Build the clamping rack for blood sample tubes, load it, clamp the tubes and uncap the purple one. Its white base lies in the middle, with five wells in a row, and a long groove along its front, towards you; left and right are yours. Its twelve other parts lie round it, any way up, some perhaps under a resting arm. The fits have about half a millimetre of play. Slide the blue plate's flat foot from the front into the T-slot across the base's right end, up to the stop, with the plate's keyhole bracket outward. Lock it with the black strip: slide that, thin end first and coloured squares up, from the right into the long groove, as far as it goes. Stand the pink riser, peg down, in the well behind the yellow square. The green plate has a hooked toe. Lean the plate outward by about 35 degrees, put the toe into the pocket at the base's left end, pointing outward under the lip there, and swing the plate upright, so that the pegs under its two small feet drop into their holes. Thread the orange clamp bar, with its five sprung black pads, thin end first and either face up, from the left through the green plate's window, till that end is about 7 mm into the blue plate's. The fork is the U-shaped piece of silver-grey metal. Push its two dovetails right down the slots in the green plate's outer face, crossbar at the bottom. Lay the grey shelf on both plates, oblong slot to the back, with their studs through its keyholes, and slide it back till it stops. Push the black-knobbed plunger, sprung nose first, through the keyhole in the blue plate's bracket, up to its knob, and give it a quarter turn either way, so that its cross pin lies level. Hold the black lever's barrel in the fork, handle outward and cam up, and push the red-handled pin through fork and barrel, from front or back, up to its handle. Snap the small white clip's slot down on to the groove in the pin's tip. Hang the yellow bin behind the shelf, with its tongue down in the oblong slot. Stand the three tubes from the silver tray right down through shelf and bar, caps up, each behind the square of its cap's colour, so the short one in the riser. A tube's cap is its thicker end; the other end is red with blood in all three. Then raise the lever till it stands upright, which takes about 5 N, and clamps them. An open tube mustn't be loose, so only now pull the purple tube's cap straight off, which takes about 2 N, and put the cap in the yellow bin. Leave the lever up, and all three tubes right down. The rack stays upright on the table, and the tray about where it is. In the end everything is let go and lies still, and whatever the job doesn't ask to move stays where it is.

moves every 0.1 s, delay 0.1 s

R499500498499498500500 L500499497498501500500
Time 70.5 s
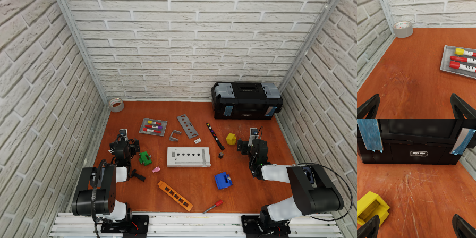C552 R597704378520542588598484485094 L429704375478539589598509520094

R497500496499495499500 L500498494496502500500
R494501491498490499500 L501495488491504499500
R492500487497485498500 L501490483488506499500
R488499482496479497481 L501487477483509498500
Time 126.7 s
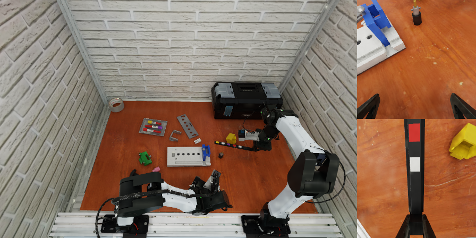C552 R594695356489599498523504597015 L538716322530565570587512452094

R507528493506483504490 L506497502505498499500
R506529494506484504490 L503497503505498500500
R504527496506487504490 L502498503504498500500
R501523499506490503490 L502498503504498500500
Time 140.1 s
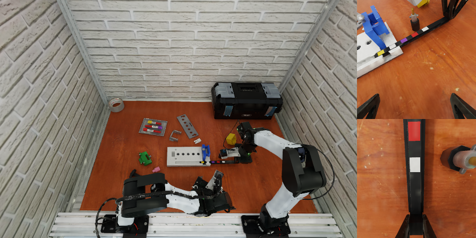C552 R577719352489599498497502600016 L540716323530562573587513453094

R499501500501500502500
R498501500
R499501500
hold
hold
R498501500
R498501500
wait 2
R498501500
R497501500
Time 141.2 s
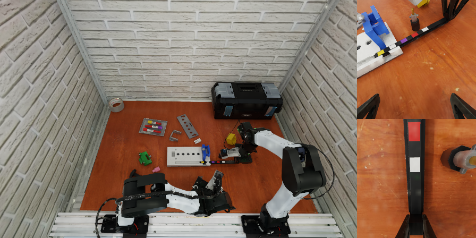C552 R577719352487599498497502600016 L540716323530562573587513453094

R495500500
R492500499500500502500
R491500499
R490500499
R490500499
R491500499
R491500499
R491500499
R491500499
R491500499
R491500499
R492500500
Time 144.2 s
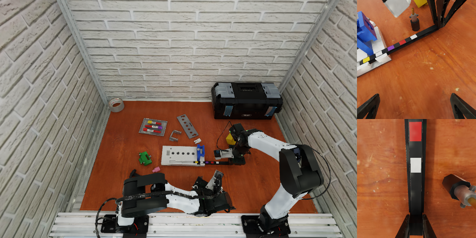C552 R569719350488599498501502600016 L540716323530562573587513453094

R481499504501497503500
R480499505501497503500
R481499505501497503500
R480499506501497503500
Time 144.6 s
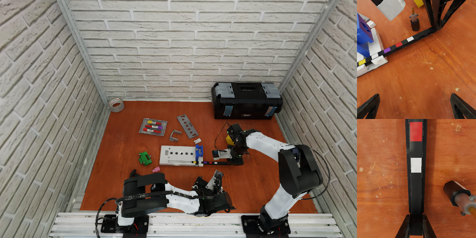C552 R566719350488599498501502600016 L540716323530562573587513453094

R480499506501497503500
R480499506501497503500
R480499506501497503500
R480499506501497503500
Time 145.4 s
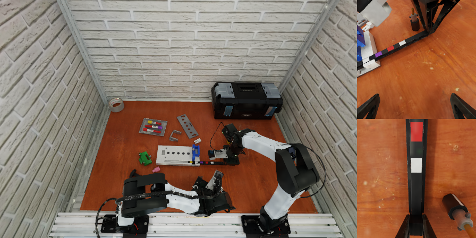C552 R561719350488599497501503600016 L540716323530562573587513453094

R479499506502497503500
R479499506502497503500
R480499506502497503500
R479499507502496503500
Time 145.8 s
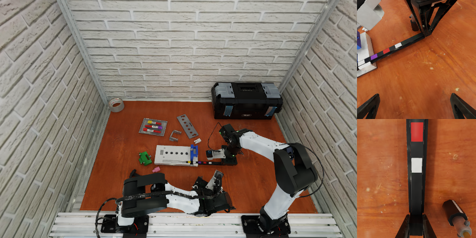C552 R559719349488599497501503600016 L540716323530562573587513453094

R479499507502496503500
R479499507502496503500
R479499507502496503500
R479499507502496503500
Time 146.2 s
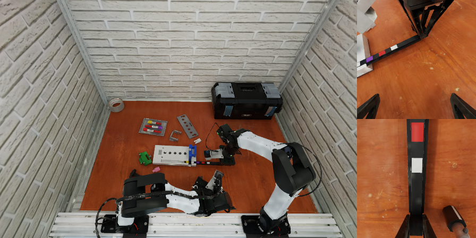C552 R556719349488599497501503600016 L540716323530562573587513453094

R479499507502496503500
R479499507502496503500
R478499507502496503500
R479499507502496503500
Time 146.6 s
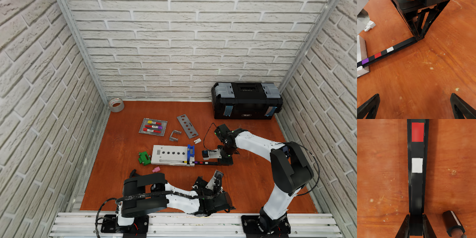C552 R554719349488599497501503600016 L540716323530562573587513453094

R479499507502496504500
R480499508503496504500
R482499508503497504500
R483499508502496504500
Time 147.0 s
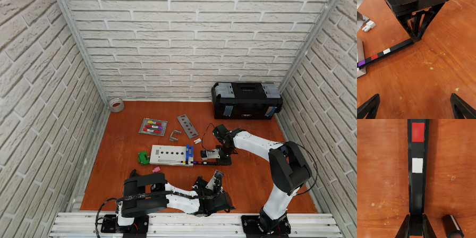C552 R552719349488599497501503600016 L540716323530562573587513453094

R484499508502496504500
R484499508503496503500
R484499508503496504500
R484499508503496504500
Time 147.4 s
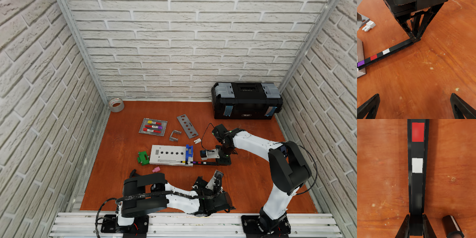C552 R552719349488599497501504600016 L540716323530562573587513453094

R485500508503496504500
R485499508503496504500
R488500508503496504490
R492500507503496503490
R498500506502497503490
R505500506502497503490
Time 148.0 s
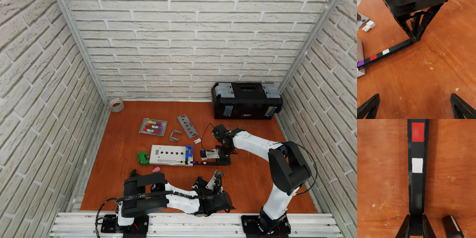C552 R552719349488599497501504600016 L540716323530562573587513453094

R511500505502497502490
R515500503502496502490
R515500502502496501490
R518500500501497499490
R519499498500498498490
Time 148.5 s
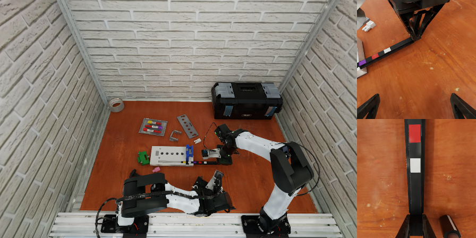C552 R553719350484599499500501600015 L540716323530562573587513453094

R522499497499498497490
R524499496498499496490
R523499495498499495490
R524499494498500494490
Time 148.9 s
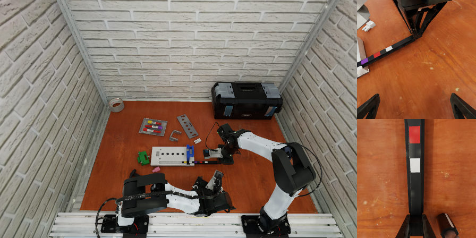C552 R554719351481598500499500600015 L540716323530562573587513453094

R525500493497500494490
R525500493497500493490
R524499492497501493490
R522499492497501493490
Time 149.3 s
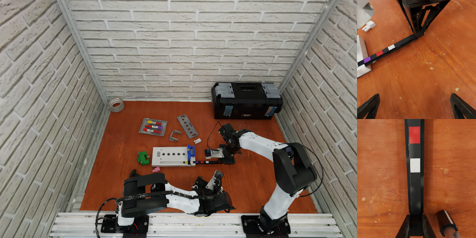C552 R555719351481598500498499600016 L540716323530562573587513453094

R521499492497501493490
R521499492497501493490
R520499492497501493490
R520500492497501493490
R520499492497501493490
R521499492497501493490
R520499493497501493490
R520499493497501493490
R520499492497501493490
R520500493497501493490
R520499493497501493490
R520499493497501493490
R520499493497501493490
R520499493497501493490
R520499493497501493490
R519500493497501493490
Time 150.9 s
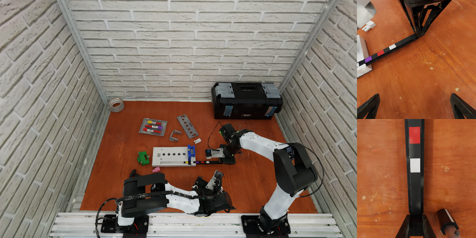C552 R556719351481598500498500600016 L540716323530562573587513453094

R515500493498500494490
R509501494499500495490
R508501495499500495490
R507502495499500495490
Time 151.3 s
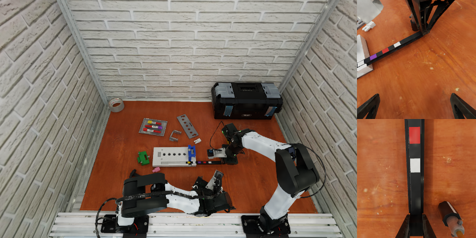C552 R559719351482598499499501600016 L540716323530562573587513453094

R507502495498499495490
R506502495498499495490
R506502495498499495490
R503501498499499499490 L495499502499502501500
R499500501500499502490 L490499505498504501500
R499500500500498501509 L477498509497509504500
L467493515495513504500
R498500500 L477487512496512501500
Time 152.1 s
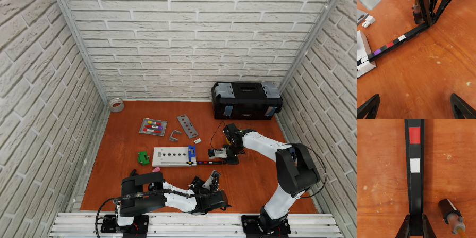C552 R560719351482598499499501600016 L534718325529565570585516450094

R497500501 L481485511496514500470
R497500500 L480489509496517502470
R496500501 L470493509495520504483
R496500501 L466491513494520504500
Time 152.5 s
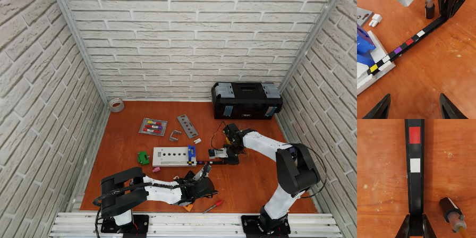C552 R560719350482598498500502600016 L524716330533570563579516441064

R495500501 L469490512494522504500
R495500501 L471492509494523505500
R495500501 L468497506493525507500
R495500501 L466499503492526508500
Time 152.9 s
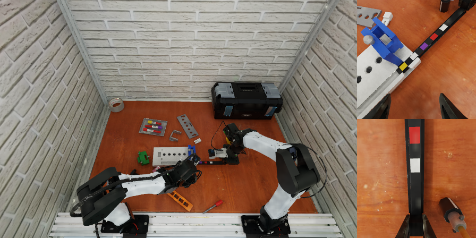C552 R560719350482598498500502600016 L512712338538575554570515430064

R495500501 L465499502492526508500
R496500502 L465499501492526507500
R497500502 L467496501492527506500
R497500502 L471491504493526504500
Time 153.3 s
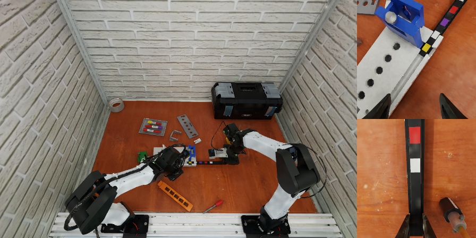C552 R560719350482598498500502600016 L497714343537583541557514419064

R497500502 L473487506494527503500
R497500502 L472489505494527503500
R497500502 L470494503493527504500
R497500502 L469497501491526505500
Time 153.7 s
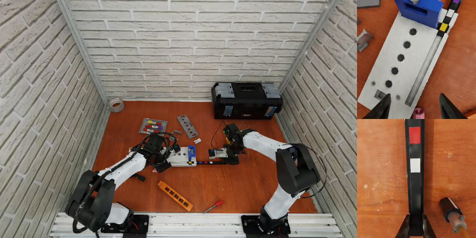C552 R560719350482598498500502600016 L484710349538588529542512410064

R497500502 L469496501491526504500
R497500501 L470494502491525504500
R497499501 L472497500492524503500
R498499501 L477499496492522502500
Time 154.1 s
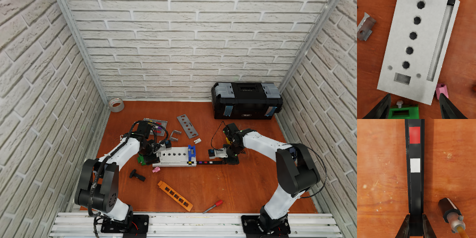C552 R560719351482598499499501600016 L472709355535592516525507403064

L482501494492519500500
L487500493493516499500
L492501494495512498500
L496502494495510498500
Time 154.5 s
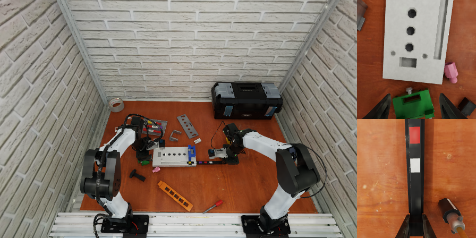C552 R560719351482598499499501600016 L464711357533594506510503401064

L498503494496508497500
L498503496496506497500
L498502496497505497500
L501502497498503497500
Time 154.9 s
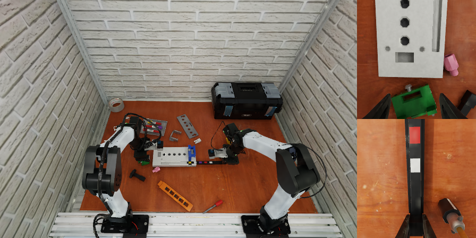C552 R560719351482598499499501600016 L462712357532595502504501400064

L503503497498503497500
L504503496498502497500
L504503496498501497500
L504501497498501497500
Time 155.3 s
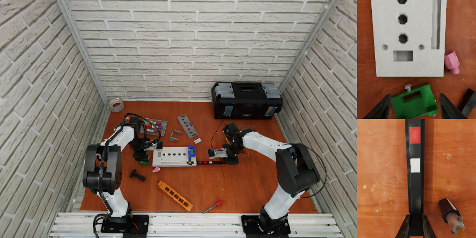C552 R560719351482598499498501600016 L461713357532595501502500400064

L504501496498501497500
L503501496498501497500
L504500496498501497500
L504500496498501497500
L504500496498501497500
L504500496498501497500
L504500496498501497500
L503500496498501497500
L503499496499500497500
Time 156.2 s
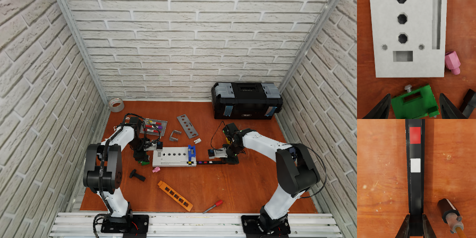C552 R560719351482598499498501600016 L461714357532595500501500400064

L503499497
L502499497
L502499497
L502499497
L501499497
L502499497
L502499497
L502499497
L501499497
L501499497
L501500497
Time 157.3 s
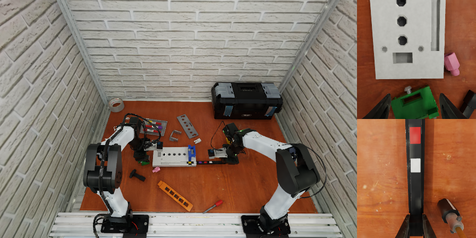C552 R560718351482598499498501600016 L462714357533594500501500400064

L501500497
L501500497
L501500497
L501501497
L501502497
L501505498
L502508499
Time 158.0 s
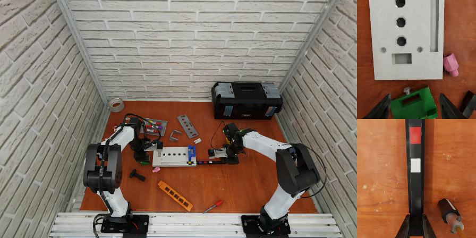C552 R560718351482598499498501600016 L462714356534594499501499400064

L502511500
L503513501
L503514501
L504514502
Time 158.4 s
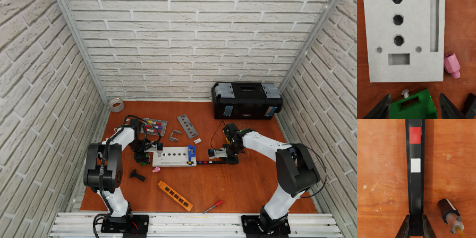C552 R560718351482598499498501600016 L462717356534594499501499400064

L504513502
L504513503
L506511502
L508510502
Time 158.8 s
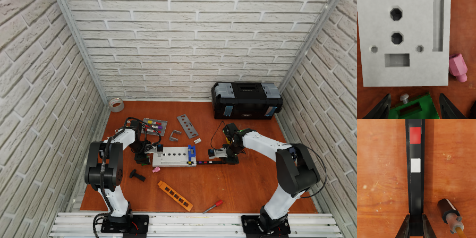C552 R560718351482598499498501600016 L462720356534594499502499400064

L511507501
L513505501
L514504500
L515503500
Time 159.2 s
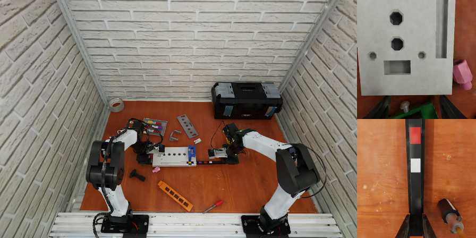C552 R560718351482598499498501600016 L464721357534594500502499400064

L518503500
L520502499
L521502499
L524501500499500496500
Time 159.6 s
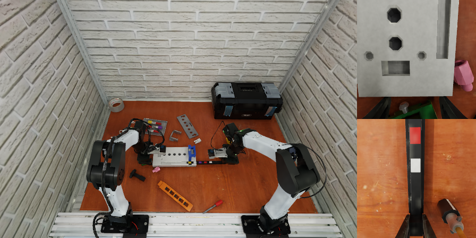C552 R560718351482598499498501600016 L464722356530595500502499400064

L526500500500500495500
L526500501500501494500
L527499501500501493500
L527499501500501492500
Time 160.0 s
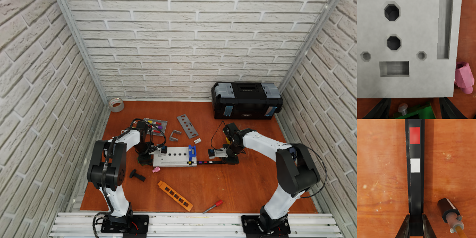C552 R560718351482598499498501600016 L464722356527596499502499400064

L527499501500501492500
L527498502500501491500
L527498502500501491500
L527498502500501491500
L527498502500501491500
L526498502500501491500
L526498502500501491500
L526498502500501491500
L526498501500501489500
L525497500500502488500
L527496500500502486500
L528495499501503485500
L532495499501503485500
L535495499501503485500
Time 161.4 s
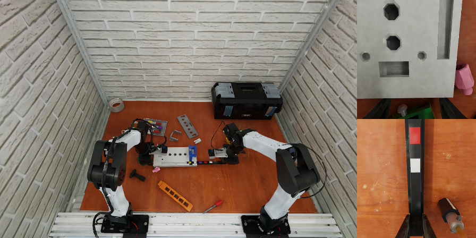C552 R560718351482598499498501600016 L465723356527596499503498400064

L537495500501503485500
L540494500501503486500
L543494500501503486500
L545494500501503486500
L543494500501503486500
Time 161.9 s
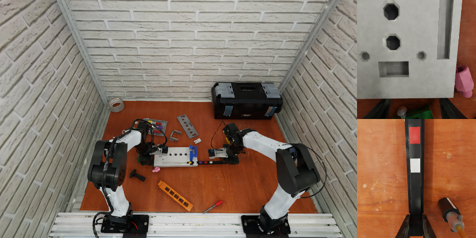C552 R560719351483598499498501600016 L466723356527596499502499400064

R497500501 L543494501501503485500
R497500501 L541494501501502486500
L537494501501502487500
L535495502501502487500
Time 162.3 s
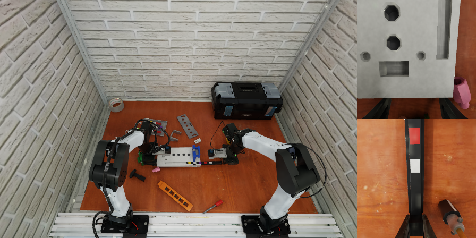C552 R559719351482598499498501600016 L470723356529596499502499400064

R502500501 L533495502501502488500
R502500501 L531495502501502488500
R502500501 L531495502501503488500
R502500501 L529495503501503488500
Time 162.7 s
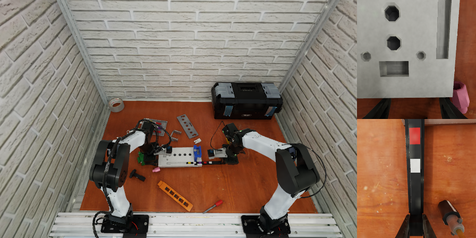C552 R559719351482598499498501600016 L471722355529596499503498400064

R502500501 L529495503501503488500
R502500501 L529495503501503489500
R502500501 L528495503501503489500
R502500501 L528495503501503489500
R502500501 L528495503501503489500
L528495503501503489500
L528495503501503489500
L529495503501503489500
L531495503501503489500
L535495504502503489500
L538494504502503489500
L540494504502503489500
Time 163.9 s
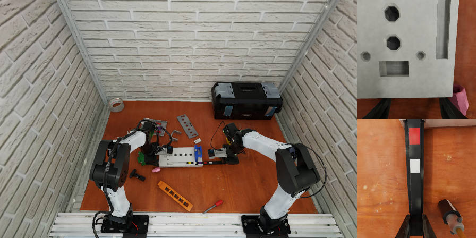C552 R560719351482598499498501600016 L473723355530595499503498400064

L541494505502503489500
L540494505502503489500
L539493506502503490500
L539492507502503490500
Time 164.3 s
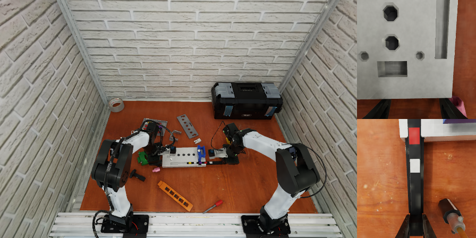C552 R560719351482598498498501600016 L477723355531595499503498400064

L538492507503503490500
L535492507503503490500
L533492507503503491500
L533492507503503491500
